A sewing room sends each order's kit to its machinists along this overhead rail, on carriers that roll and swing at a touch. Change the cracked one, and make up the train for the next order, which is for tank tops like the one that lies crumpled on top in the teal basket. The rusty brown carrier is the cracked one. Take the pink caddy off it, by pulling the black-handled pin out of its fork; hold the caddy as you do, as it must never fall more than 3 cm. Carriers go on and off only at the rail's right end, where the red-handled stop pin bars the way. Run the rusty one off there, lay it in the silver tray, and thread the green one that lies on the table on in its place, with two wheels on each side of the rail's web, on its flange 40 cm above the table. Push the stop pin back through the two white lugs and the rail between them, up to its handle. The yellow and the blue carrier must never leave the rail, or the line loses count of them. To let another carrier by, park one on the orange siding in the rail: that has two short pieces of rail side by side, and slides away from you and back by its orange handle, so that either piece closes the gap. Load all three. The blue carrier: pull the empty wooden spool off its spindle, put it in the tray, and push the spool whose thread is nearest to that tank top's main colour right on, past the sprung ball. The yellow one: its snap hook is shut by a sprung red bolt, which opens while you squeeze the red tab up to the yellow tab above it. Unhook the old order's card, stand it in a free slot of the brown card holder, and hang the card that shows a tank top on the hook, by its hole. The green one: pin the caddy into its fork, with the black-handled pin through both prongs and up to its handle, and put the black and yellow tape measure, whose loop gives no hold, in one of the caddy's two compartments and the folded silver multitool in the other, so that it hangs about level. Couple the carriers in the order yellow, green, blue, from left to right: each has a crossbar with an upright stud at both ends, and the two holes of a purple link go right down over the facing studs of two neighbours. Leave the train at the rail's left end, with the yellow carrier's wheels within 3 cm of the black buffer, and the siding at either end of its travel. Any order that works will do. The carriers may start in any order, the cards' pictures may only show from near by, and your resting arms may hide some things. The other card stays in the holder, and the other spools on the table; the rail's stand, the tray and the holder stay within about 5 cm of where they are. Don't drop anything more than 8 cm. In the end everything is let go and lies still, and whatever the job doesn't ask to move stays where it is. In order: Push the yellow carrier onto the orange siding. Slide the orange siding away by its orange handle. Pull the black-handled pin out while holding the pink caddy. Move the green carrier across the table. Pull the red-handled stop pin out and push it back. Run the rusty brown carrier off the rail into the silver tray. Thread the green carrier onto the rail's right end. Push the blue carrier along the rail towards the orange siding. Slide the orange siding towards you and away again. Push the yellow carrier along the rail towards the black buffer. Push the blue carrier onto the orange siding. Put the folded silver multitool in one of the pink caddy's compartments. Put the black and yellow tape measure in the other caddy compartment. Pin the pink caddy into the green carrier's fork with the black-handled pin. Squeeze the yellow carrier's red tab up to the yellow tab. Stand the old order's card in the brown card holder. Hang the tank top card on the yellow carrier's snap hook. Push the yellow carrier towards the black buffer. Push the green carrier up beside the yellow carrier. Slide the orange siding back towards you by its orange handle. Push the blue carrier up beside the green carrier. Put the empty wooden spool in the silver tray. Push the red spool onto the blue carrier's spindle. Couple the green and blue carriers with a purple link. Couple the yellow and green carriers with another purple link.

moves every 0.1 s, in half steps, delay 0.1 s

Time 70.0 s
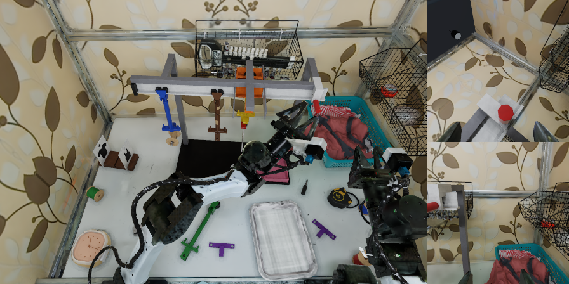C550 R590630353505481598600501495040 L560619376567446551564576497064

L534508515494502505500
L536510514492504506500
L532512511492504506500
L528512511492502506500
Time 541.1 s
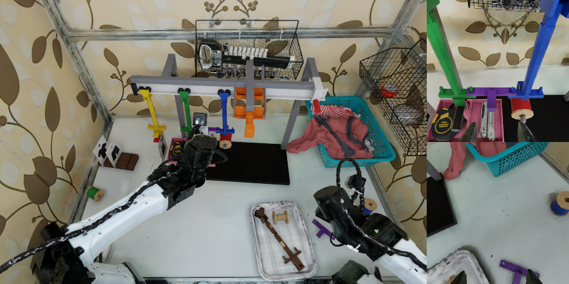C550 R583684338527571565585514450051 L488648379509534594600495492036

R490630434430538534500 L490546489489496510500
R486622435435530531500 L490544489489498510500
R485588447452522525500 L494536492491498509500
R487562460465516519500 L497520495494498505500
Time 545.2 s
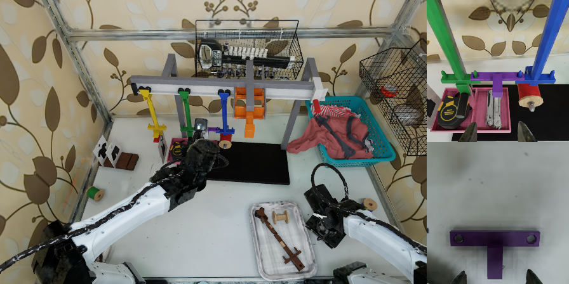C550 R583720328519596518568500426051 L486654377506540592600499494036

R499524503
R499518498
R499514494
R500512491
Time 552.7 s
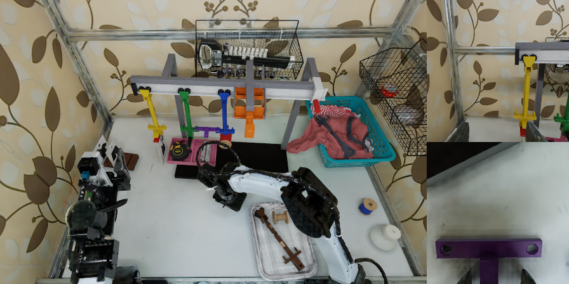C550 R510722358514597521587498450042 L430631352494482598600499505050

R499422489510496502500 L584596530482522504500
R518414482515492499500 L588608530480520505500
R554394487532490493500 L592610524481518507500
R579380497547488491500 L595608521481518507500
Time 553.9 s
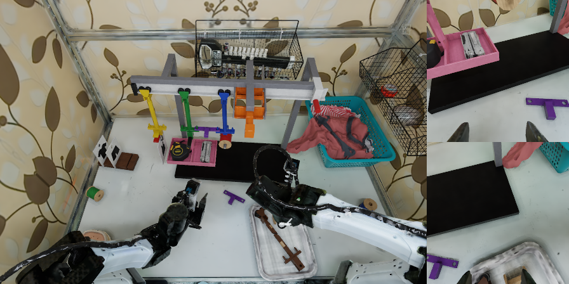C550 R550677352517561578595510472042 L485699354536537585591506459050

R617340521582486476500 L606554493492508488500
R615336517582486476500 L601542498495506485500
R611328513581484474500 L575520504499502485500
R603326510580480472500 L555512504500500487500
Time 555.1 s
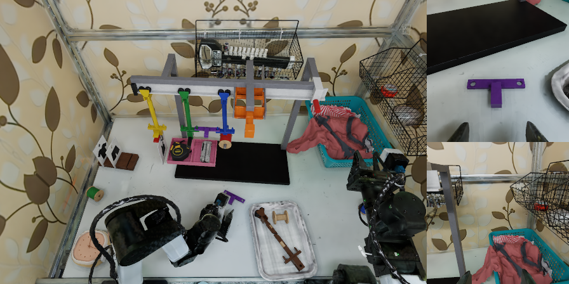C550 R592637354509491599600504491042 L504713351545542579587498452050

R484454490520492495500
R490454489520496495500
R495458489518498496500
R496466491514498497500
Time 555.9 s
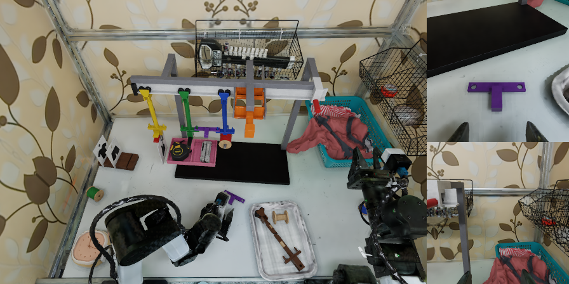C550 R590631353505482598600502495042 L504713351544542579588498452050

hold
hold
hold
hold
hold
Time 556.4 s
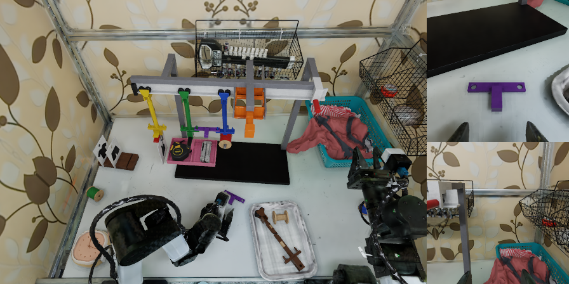C550 R590631353505482598600501495042 L504713351544542579588498452050

hold
R501506502
R499506503
R499506503
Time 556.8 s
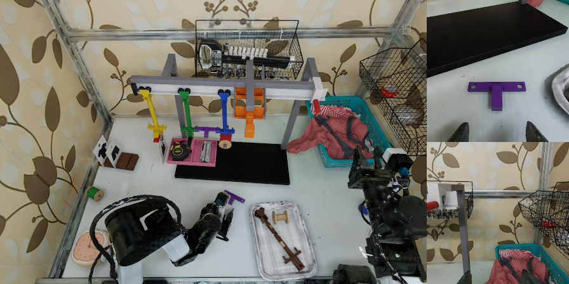C550 R590630353505482598600501495042 L504713351544542579588499452050

R500504500
hold
hold
hold
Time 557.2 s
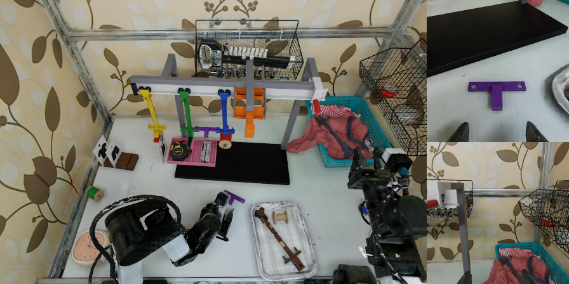C550 R590631353505483598600501495042 L504713351544542579588499452050

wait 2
L502502504
L502504508
L506508513
L510510515
L512510521
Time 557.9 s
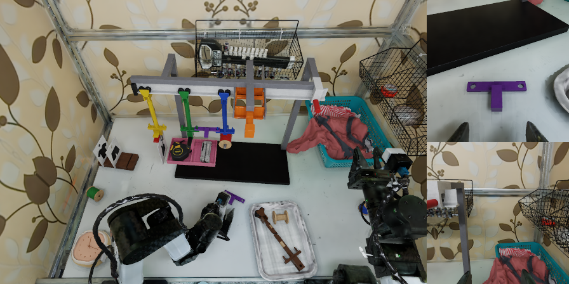C550 R590631353505483598600501495042 L505715352543544579588499452050

L517508525504502498500
L518506529
L518506529505502497500
L518504529505500496500
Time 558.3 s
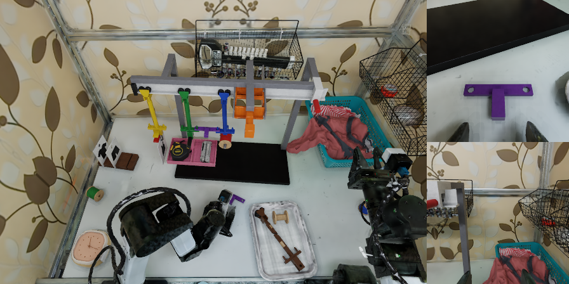C550 R590631353505483598600501495042 L507718356542544579588500453050

L518504529505500496500
L518502527505502496500
L515502526
L511500519505500496500
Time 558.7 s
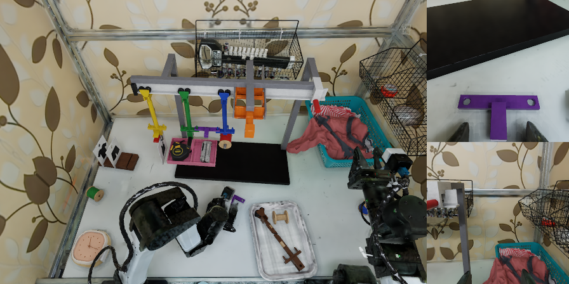C550 R590631353505482598600501495042 L509720360542544580589499454050

L509498514
L505496506
L502496504
L501496502
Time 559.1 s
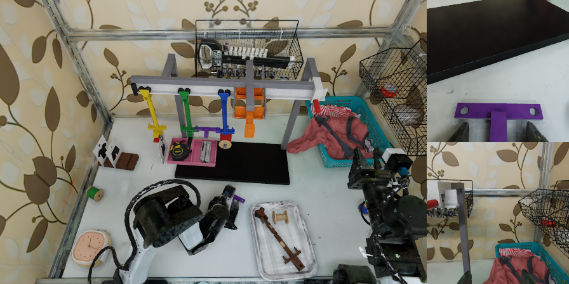C550 R590631353505482598600501495042 L510721361542543580589499454050

L501496502
L501496502
L501496502
L499496503
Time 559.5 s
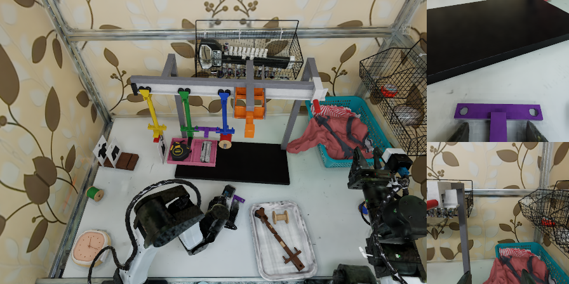C550 R590631353505482598600501495042 L510720362542542580589499454050

hold
hold
hold
hold
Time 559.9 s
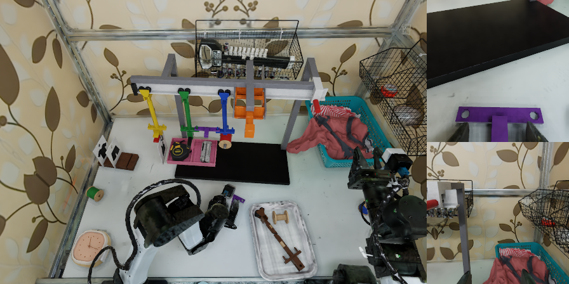C550 R590631353505482598600501495042 L510720362542541581589498454050

hold
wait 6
L499502498498498501460
L499502498498498501460
L499500498498498501469
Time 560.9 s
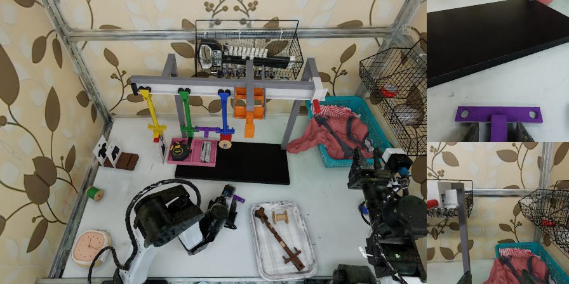C550 R590631353505482598600501495042 L510720362543541580589499454014

L499502498498498501487
L499502498498498501487
L498502501498498501487
hold
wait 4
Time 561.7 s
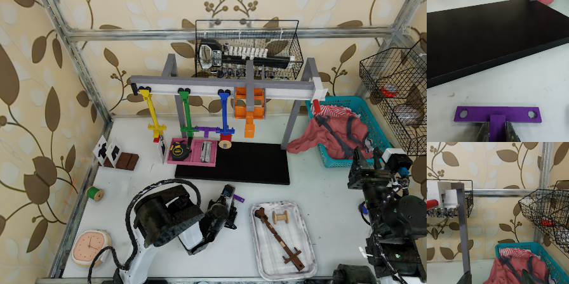C550 R590631353505482598600501495042 L510720362542541581589498454014

hold
hold
hold
hold
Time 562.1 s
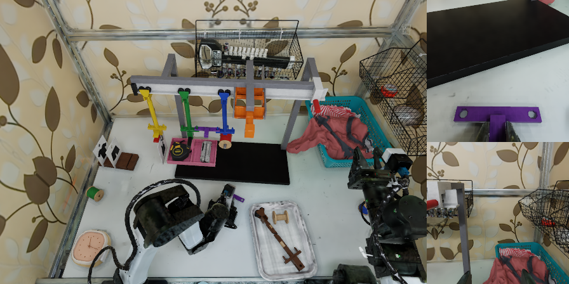C550 R590631353505482598600501495042 L510720362542542581589498455014

L499486498
L499470498
L500436504503500501490
L500400513510498497490
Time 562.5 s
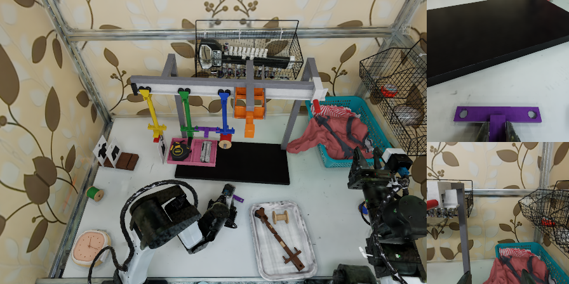C550 R590631353505482598600501495042 L509719362540546580589500455014

L495364531518496496490
L491346549524492495490
L471356559521488497490
L456370557515486499490
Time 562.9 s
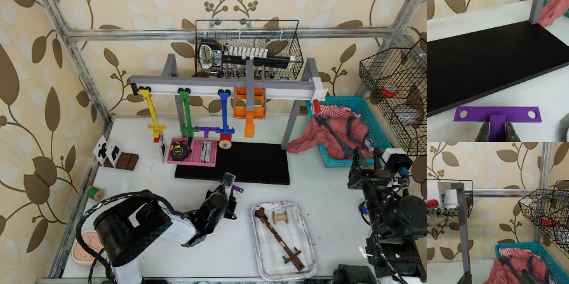C550 R590631353505482598600501495042 L507699366538539584591500459014

L436388542507484501490
L425394532501482502490
L417398521497478504490
L412398516495476503490
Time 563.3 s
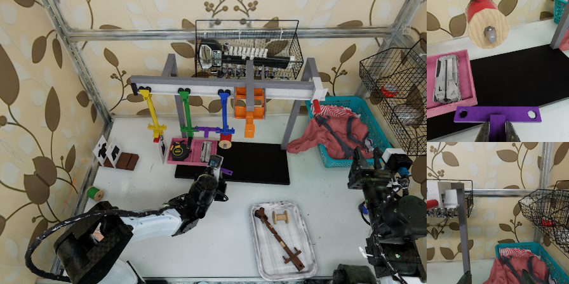C550 R590631353505482598600501495042 L494684372527540587595501470014

L409406513495476503490
L402414514495476503490
L399416520496478502490
L400414527499482498490
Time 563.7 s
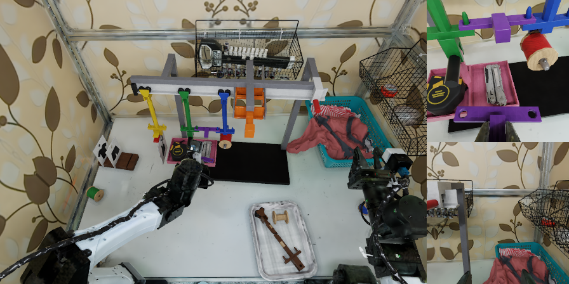C550 R590631353505482598600501495042 L477671374513545588599502484014

L409412533505486496490
L422410536508492494490
L446422535509500496490
L462432536509504496490
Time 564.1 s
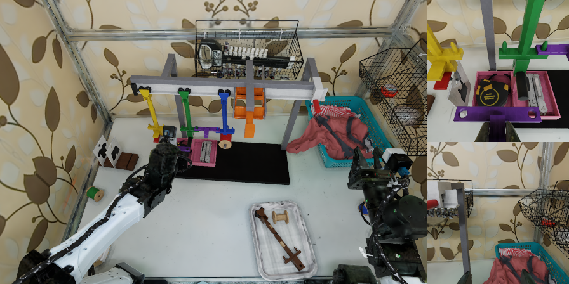C550 R590631353505482598600501495042 L459663379502548588600501497014

L487438542513508496490
L504440549516510497490
L516450552516512497490
L518454551516510497490
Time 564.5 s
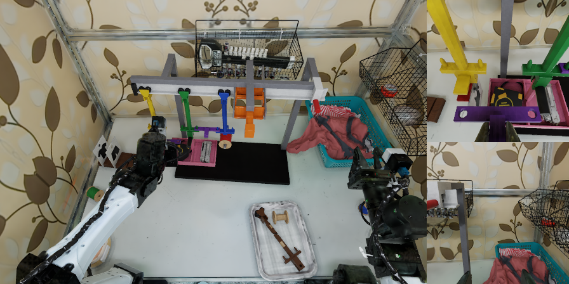C550 R590631353505482598600501495042 L456660383502549587600500498014

L517454545519510498490
L517448540521508497490
L517444534522508496490
L515440531523506493490
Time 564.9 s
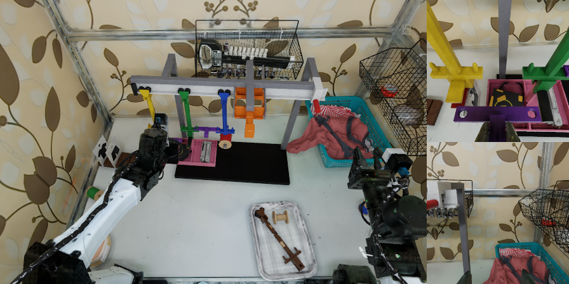C550 R590631353505482598600501495042 L456662385503551586600501496014

L512440530524506495490
L512440530524506495490
L512440530524506495490
L513444527522504494490
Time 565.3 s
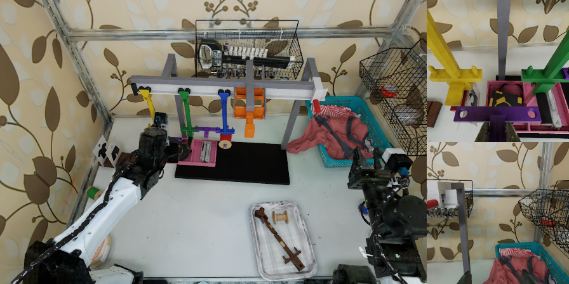C550 R590631353505482598600501495042 L457660386504549587600500496014

L510458522518504496490
L507472514513502496490
L503486507508502498490
L502494504
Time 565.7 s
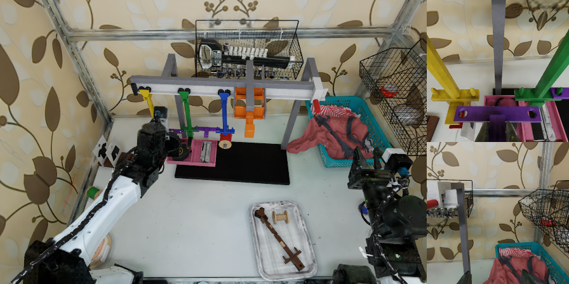C550 R590631353505482598600501495042 L458655389506542590600499494014

hold
L499506498
L499506498
L499508498
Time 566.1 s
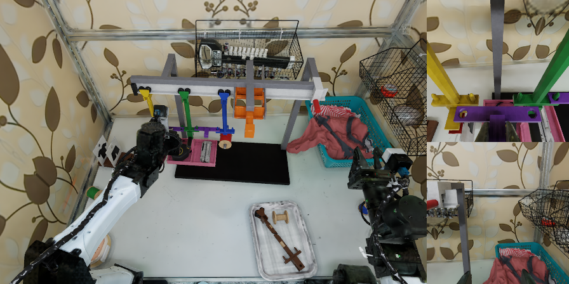C550 R590631353505482598600501495042 L458654389506541591600499493014

L499508498
L499508498
L499508498
L499506498
L499506498
L499506498
L499506498
L499506498
L499506498
L499506498
L499506498
L499506498
L499506498
L498504501498498496490
L498502505501498493490
L499498512502498486490
L500494518505498482490
L502486528506500475490
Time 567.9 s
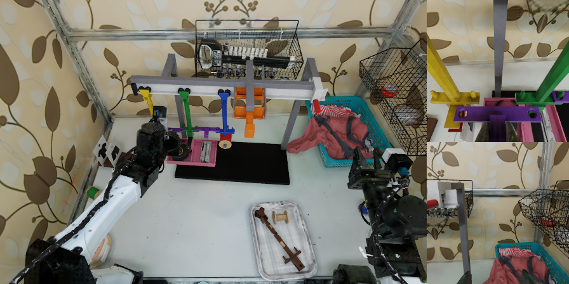C550 R590631353505482598600501495042 L457656390506543590600496495014

L506478535510500471490
L507472537512502470490
L509462536516502470490
L511458528517502476490
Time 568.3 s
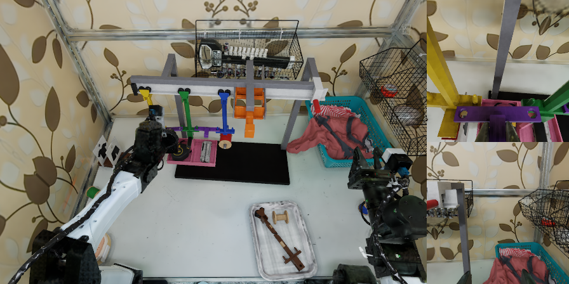C550 R590631353505482598600501495042 L456659394509544590599487497014

L512456521516504483490
L511458514514504489490
L508462512512502492490
L505464511513502494490
